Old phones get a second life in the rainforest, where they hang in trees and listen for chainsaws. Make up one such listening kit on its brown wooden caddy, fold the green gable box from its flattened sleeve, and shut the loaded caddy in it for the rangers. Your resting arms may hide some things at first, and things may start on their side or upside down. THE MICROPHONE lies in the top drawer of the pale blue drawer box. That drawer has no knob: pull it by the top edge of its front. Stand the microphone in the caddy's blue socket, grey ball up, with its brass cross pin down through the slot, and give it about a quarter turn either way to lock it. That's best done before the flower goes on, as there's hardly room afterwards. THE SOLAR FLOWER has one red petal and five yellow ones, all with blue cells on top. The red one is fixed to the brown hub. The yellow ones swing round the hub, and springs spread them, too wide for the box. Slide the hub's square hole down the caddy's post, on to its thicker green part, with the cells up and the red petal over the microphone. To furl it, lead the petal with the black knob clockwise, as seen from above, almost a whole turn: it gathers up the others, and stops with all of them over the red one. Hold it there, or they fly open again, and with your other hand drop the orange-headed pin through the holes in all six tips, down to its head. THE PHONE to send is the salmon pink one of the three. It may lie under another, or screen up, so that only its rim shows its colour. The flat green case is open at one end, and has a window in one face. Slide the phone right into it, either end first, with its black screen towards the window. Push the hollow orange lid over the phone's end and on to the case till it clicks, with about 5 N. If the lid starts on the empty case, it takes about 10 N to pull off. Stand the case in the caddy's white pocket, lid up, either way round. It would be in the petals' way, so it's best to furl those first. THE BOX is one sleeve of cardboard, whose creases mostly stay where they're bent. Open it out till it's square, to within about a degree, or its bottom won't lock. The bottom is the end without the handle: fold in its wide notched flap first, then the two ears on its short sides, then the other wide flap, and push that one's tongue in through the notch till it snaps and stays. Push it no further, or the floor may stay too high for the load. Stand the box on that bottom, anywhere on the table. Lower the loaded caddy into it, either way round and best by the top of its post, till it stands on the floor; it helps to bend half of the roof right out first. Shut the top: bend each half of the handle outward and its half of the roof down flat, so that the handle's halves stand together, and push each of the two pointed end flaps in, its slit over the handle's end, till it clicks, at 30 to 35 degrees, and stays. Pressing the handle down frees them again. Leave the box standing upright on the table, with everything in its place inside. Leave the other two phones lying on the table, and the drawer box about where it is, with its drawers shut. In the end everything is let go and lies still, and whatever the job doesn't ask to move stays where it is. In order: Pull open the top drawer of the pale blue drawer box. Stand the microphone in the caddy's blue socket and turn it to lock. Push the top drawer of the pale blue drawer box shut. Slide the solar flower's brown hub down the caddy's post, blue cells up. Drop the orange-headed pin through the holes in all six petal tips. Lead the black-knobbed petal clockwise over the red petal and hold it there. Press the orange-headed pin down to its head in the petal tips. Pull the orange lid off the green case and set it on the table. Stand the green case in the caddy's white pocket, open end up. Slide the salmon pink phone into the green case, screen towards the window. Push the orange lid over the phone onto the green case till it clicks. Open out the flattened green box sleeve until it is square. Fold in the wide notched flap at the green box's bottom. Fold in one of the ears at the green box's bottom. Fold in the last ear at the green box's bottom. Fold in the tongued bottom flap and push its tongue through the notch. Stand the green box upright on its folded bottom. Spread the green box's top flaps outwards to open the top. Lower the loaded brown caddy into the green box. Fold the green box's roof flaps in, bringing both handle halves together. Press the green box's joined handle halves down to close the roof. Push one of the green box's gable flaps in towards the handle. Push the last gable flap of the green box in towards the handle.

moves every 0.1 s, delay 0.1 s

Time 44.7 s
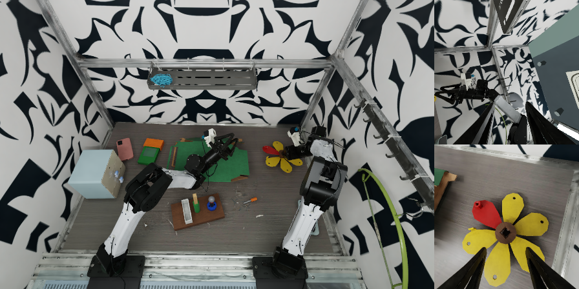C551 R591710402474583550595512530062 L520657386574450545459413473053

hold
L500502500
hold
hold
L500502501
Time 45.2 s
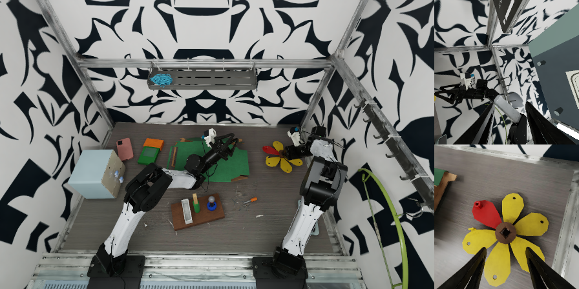C551 R591710402474583550595512530062 L520657385574450545458413473053

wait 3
R497508505501499499500
R493517511
R492524515
R490530517
R492524514
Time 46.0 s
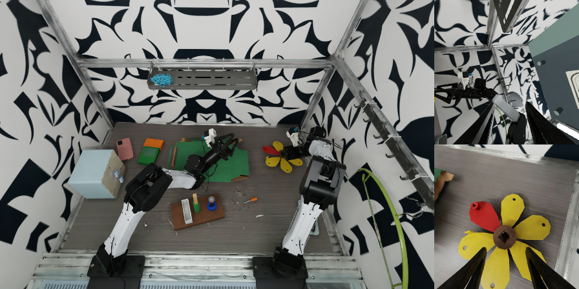C551 R590713405473583550594512531062 L520657385574450545458413473053

R496515512
R500505509502501498500
R501501508503501498500
R500502506502500498460
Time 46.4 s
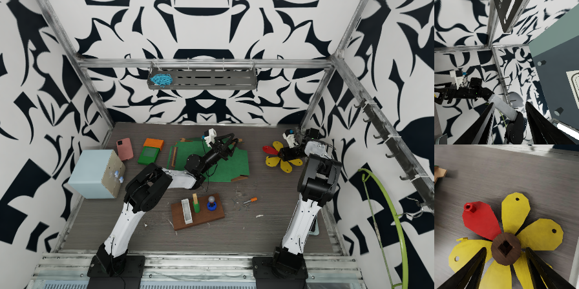C551 R588718407473583549594512531062 L520658385575451545459413473053

R500503504501500498460
R500503503500501498460
R500503503500500499460
R500503502500500499460
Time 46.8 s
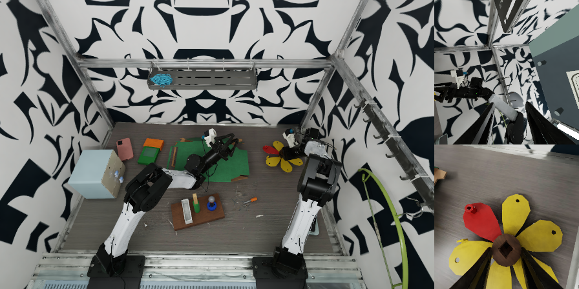C551 R588718407473582550594512531045 L520658385575451545459413473053

R500503502
R501503501
R501503500
R502503500
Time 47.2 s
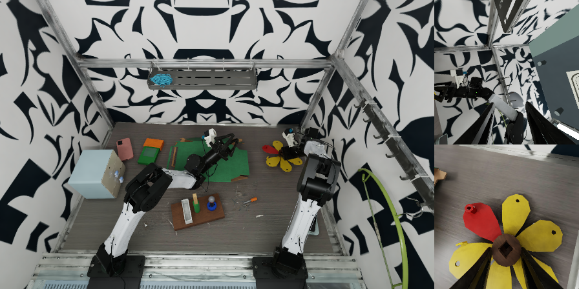C551 R588718408474582550594511531045 L520658385575451545459413473053

R502490499
R501477499
R491465496501502504490
R480456494503502510490
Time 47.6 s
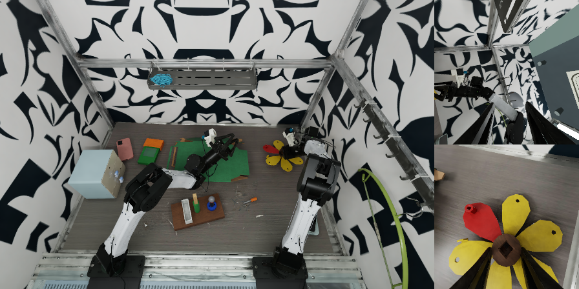C551 R589717408475583550595510530045 L520658385575451545459413473053

R474454491503502513490
R465445490506502517490
R459442489507502520490
R458445489507502521490
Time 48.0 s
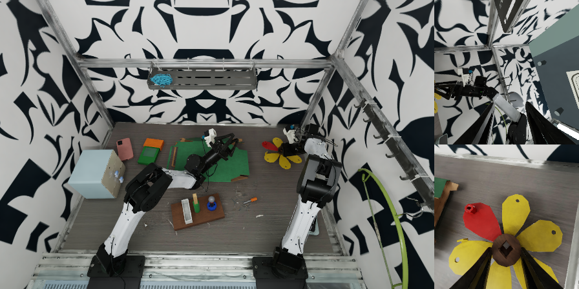C551 R585710407471581551595517526045 L520658385575451545459413473053

R457445491508502523490
R457444492508502524490
R459445491508502523490
R459441492509501523490
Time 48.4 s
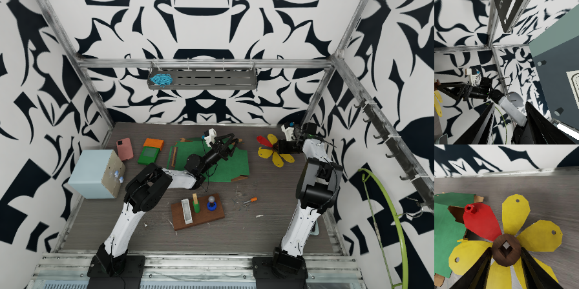C551 R574701405461574555592532522045 L520658385575451545459413473053

R458439491509501523490
R460440490509501523490
R460440488509500523490
R461439487509500524490
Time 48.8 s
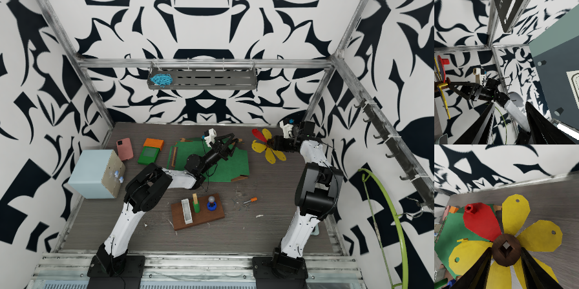C551 R565691404452564560586547520045 L520658385575451545459413473053

R463440487508499523490
R462439486508499523490
R462437484508498523490
R463440481508498523490
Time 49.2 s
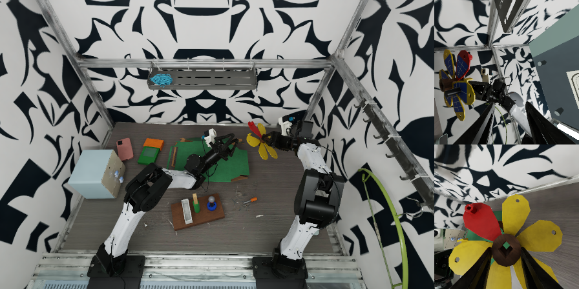C551 R555680402443552564577561518045 L520658385575451545459413473053

R464438480508497523490
R465439478508497523490
R467440478508497521490
R474449481507496517490
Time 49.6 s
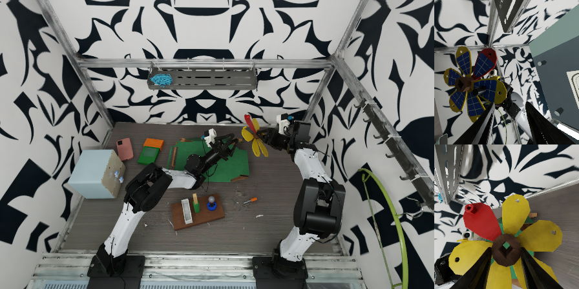C551 R546670398436539566564574518045 L520658385575451545459413473053

R478453482507496514490
R482458483507496513490
R482462481506496511490
R482462481507496510490
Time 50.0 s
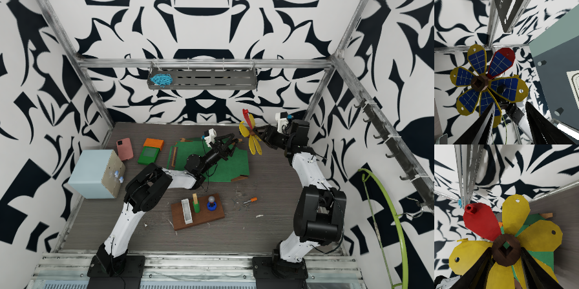C551 R541662396432530567555582518045 L520658385575451545459413473053

R484463482507496508490
R486466482507496507490
R488469483507496507490
R489471483507496506490
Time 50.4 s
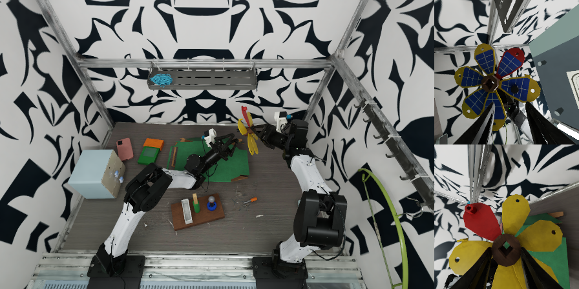C551 R538658395431525568549585519045 L520658385575451545459413473053

R488471483507495506490
R488470483507495505490
R490472484508495504490
R492475485507496502490
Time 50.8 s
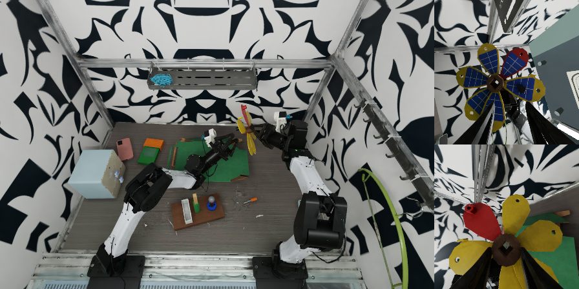C551 R536656394430522568545587518045 L520658385575451545459413473053

R493477485507496502490
R493479486507496501490
R494479486507496501490
R494479486507496501490
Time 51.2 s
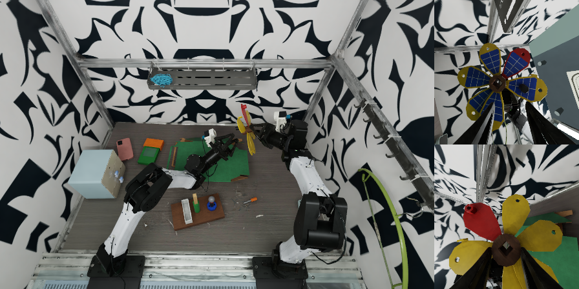C551 R536655393429521568544588519045 L520658385575451545459413473053

R495480488507496501490
R496486492505497500490
R497496497
R499503500
